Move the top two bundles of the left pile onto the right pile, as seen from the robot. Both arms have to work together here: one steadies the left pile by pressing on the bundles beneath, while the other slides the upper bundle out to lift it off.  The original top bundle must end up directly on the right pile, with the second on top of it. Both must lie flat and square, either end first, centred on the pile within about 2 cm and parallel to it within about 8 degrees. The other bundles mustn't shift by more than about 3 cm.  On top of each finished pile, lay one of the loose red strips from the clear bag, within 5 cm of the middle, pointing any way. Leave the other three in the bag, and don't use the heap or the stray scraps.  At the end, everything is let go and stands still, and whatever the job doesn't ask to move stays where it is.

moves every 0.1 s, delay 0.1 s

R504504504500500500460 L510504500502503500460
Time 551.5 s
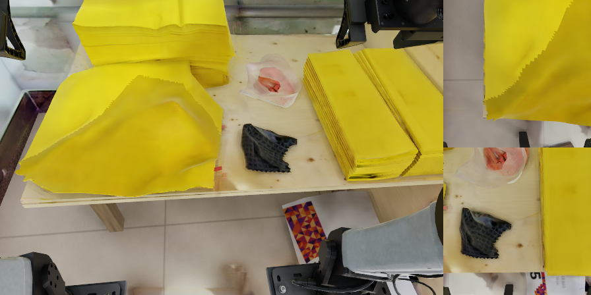C553 R564561345496588548600500507092 L427563331497589545599498510092

R507508508499500500460 L520508499504507500460
R515515516499500501472 L543513498510514501460
R519520523499500501489 L560514495516520502460
R522525526499499502495 L576518491519524501460
R523526527499498502500 L580522490519525501478
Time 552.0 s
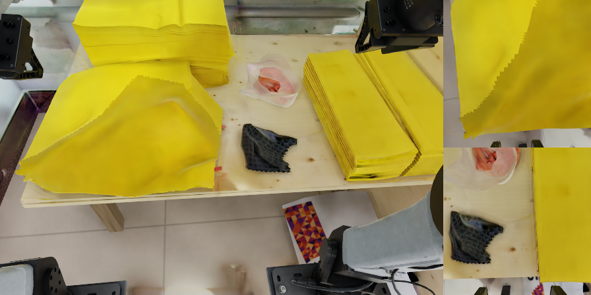C553 R570566350497589546600500505043 L442570331506584554600499491012

R524526528499497502500 L581527490518525501500
R523526528499497502500 L578530491517524501500
R523527528499497502500 L576531491517523502500
R523527528499497502500 L574531492518522503500
R523526528499497502500 L573531493518521503500
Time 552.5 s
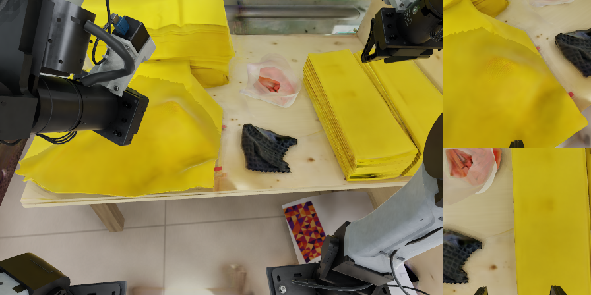C553 R581579361496590543600502506043 L481583326536565566585506448000

R524526528500498502500 L572531494518521504500
R525523530501498502500 L572536497517519506500
R525519531 L572540497517519508500
R526517534502498501500 L571543499517516509500
R526515535503498501500 L571544500517515509500
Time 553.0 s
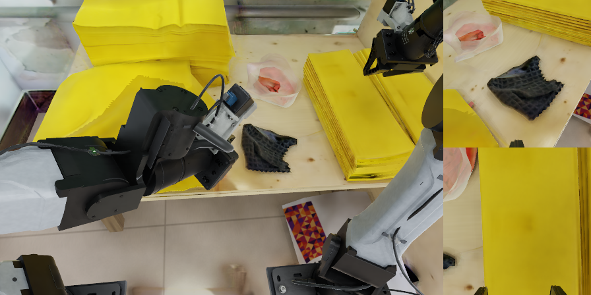C553 R592593371493592538600505506043 L517596323560546565565520426000

R526516533503499501500 L571546501516512510500
R525516530503499501500 L572545503515509509500
R520516523504499500500 L577535508516508506500
R515515517504499500500 L580524513517507502500
R510513510504499500500 L572520519514505502500
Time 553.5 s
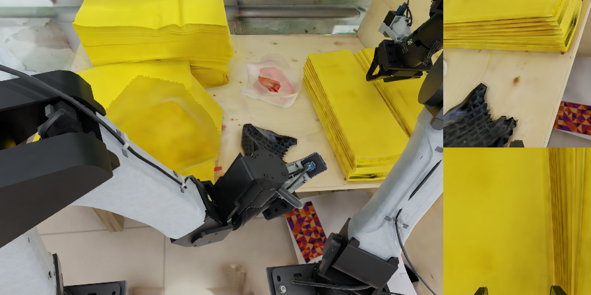C553 R601604380492592537600506507043 L549618322568539561548538421000

R507515506 L563518524511503501500
R504513502 L556512529508501500500
R502508501 L553508531506500498500
R501504502 L543505527504500498500
R501502503 L534504522503500499500
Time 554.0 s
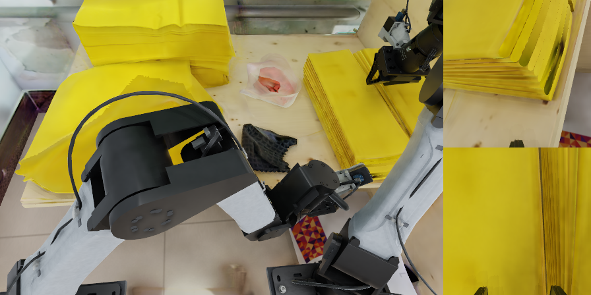C553 R603607381492592539600505508043 L573630329571535561544546423000

R502502503 L525501517
R501502503 L522499516503500498500
R501502502 L515496513503500498500
L509496510
L506494508
